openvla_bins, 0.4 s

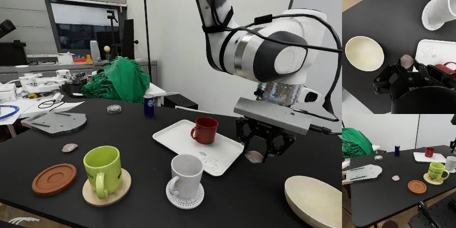R 237 115 474, -5 90 44, -77 -32 55, 50. Camera 392, 3 -90 -43

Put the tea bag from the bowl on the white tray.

99 114 151 128 128 128 28
